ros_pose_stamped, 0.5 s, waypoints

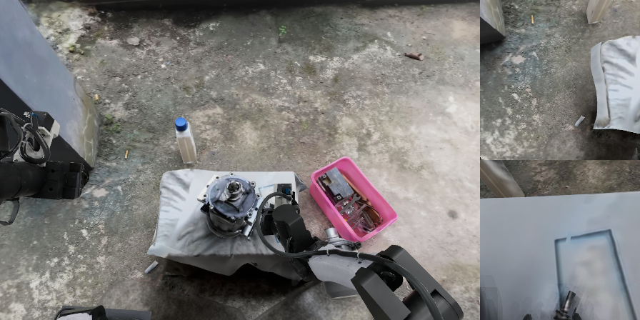R 340 -84 262, 72 33 -60, 21 -94 -26, 24. L 274 355 549, 49 1 -87, -1 -100 -2, 92. Camera 37 -3 1085, 49 1 -87, 6 -100 2
right_pose: {position: {x: 0.3399, y: -0.0841, z: 0.2617}, orientation: {x: -0.895, y: -0.042, z: -0.413, w: 0.165}}
right_gripper: {position: 0.0240}
left_pose: {position: {x: 0.2736, y: 0.3547, z: 0.5489}, orientation: {x: -0.968, y: 0.010, z: -0.251, w: 0.009}}
left_gripper: {position: 0.0918}

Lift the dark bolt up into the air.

right_pose: {position: {x: 0.3599, y: -0.0819, z: 0.2649}, orientation: {x: -0.885, y: -0.028, z: -0.433, w: 0.168}}
right_gripper: {position: 0.0249}
left_pose: {position: {x: 0.2737, y: 0.3547, z: 0.5492}, orientation: {x: -0.968, y: 0.010, z: -0.251, w: 0.009}}
